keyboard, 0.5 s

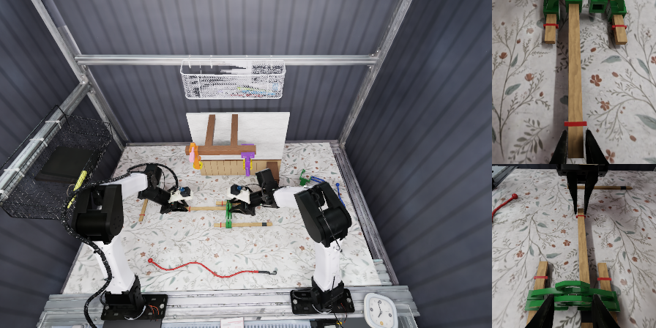R -58 820 461, -88 47 -1, -2 -1 100, 34. L -254 852 472, 65 76 0, 1 -1 -100, 14. Camera 891, 0 77 64, 100 0 0

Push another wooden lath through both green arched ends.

R> x34 L> d14 f1 w1 x2
